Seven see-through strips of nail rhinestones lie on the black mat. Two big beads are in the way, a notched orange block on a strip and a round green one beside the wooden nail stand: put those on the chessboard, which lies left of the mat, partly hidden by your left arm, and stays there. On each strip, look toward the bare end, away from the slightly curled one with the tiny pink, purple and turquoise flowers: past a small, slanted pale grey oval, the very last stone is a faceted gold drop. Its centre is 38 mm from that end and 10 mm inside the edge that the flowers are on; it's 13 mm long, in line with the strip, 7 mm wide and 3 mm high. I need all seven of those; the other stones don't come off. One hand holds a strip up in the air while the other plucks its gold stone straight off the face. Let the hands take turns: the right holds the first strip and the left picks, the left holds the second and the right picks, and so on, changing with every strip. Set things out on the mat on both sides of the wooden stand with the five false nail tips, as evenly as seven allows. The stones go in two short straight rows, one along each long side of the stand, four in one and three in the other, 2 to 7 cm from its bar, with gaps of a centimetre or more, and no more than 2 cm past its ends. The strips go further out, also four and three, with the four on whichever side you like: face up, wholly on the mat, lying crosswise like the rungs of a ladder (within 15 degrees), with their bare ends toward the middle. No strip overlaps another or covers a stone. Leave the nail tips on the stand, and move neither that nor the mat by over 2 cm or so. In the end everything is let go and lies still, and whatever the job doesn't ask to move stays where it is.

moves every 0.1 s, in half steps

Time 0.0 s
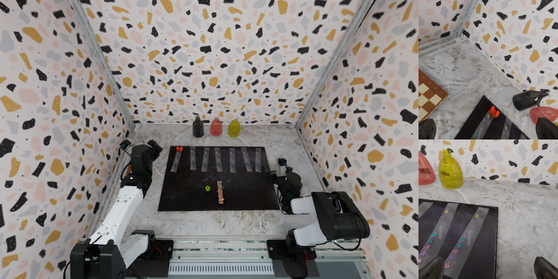C550 R586698371492527596599494510092 L428662370474536589570444543093

L510508512493508496500
L517516522486516494500
L531530543470528490494
L541532555459538489494
L549536563451548495492
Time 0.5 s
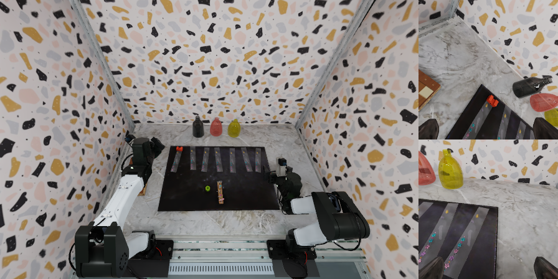C550 R586698371492527596599494510092 L432666376485548587572445543087

L556544557444554500495
L558556550440558507492
L556560544437560514495
L555572540440562522493
L557580538442562529500
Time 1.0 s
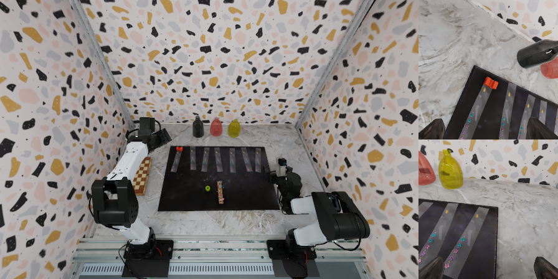C550 R586698371492527596599494510092 L441675393508576565587464532075

L558598535445562534494
L562606536449564540500
L553612533456560542495
L545608533462554542500
L526586519473542537500
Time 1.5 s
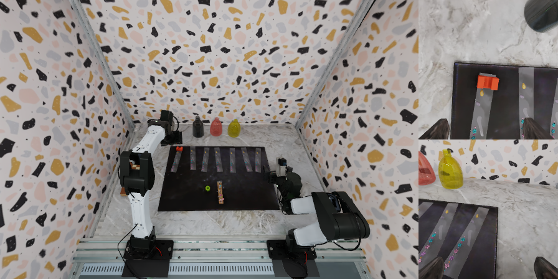C550 R586698371492527596599494510092 L453695405509592539599488504069

L517562514480534533500
L502532499488522522500
L496510499492512515500
L494504493495506510500
L496504493494504508500
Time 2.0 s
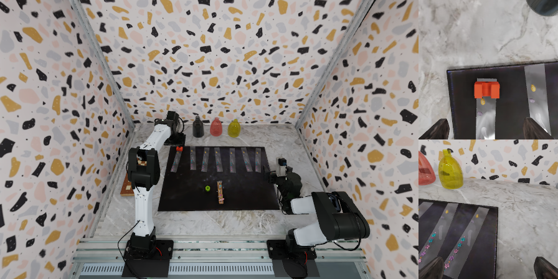C550 R586698371492527596599494510092 L455700407505594534600497494069

L496508493493502506500
L498508492493502506500
L498508494495502504500
L501508496
L501506498
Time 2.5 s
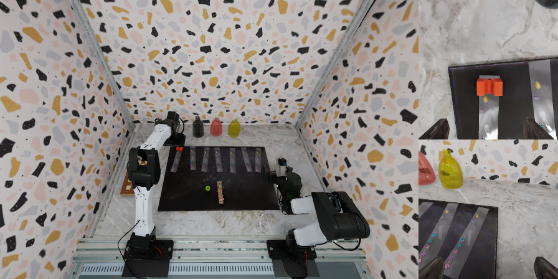C550 R586698371492527596599494510092 L454701406503595532600499493069

hold
hold
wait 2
L502516508502500499495
L505534511502502499495
L507556519502502499493
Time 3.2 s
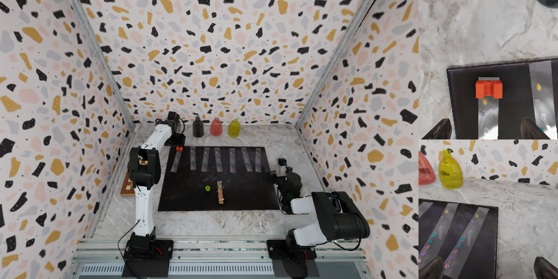C550 R586698371492527596599494510092 L455703407503595532600499492063

L508574521
L507574517
L504564515500502500500
L504542513
L503530512
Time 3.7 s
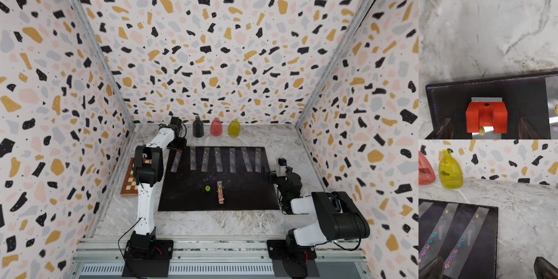C550 R586698371492527596599494510092 L455714409503595531600500491060

L502518508
L501514504
L500514500
L499514498
L499514498
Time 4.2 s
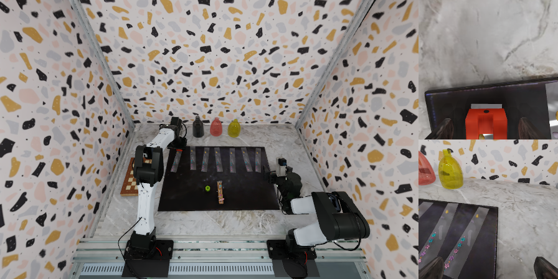C550 R586698371492527596599494510092 L456715410503595532600500491060

L501514496
L501510498
L499504498
hold
hold
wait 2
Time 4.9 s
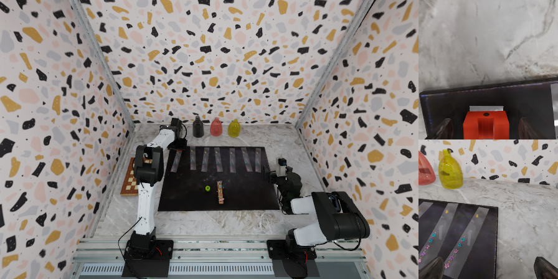C550 R586698371492527596599494510092 L456716410503595532600500491060

L500498500500500500467
L500498500500500500467
L500498500500500500483
L500498500500500500492
L500498500500500500492
L500498500500500500492
L501470504506500498490
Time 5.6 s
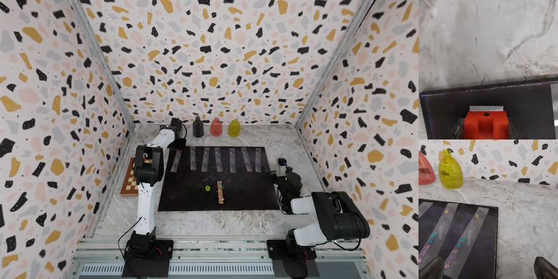C550 R586698371492527596599494510092 L456716410503595532600500491036

L502440506514500498490
L487398499522496498490
L471354494532492497490
L430356472532482497490
L396382455529472498490
